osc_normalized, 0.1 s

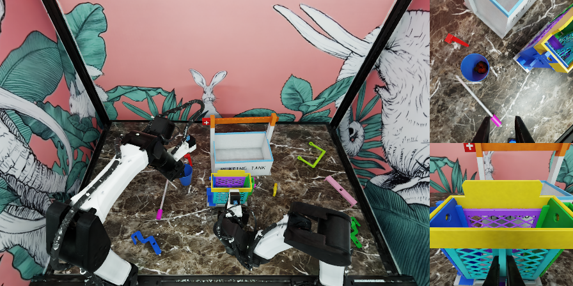R 270 -21 103, 99 2 -17, 1 -100 -2, 7. L 314 160 200, 25 -30 -92, -71 -71 4, 25. Camera -136 48 887, 64 -1 -76, 0 -100 1

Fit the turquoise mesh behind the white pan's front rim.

[0.000, 0.000, 0.000, 0.000, 0.000, 0.000, 1.00, 0.000, 0.000, 0.000, 0.000, 0.000, 0.000, 0.43]
